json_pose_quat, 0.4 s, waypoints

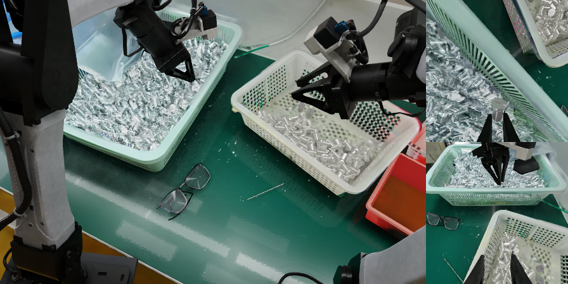R 326 -139 182, 32 80 -51, 93 -37 1, 27. L 415 80 110, 7 -49 -87, -87 -45 18, 10. Camera -105 -29 611, 57 6 -82, 10 -99 0
{"right": {"position": [0.326, -0.139, 0.182], "rotation": [0.275, -0.717, -0.492, -0.411], "gripper": 0.027}, "left": {"position": [0.415, 0.080, 0.110], "rotation": [0.202, 0.836, -0.485, 0.157], "gripper": 0.010}}

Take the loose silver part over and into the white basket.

{"right": {"position": [0.298, -0.115, 0.199], "rotation": [0.321, -0.685, -0.490, -0.432]}, "left": {"position": [0.405, 0.079, 0.190], "rotation": [0.255, 0.743, -0.566, 0.250], "gripper": 0.005}}
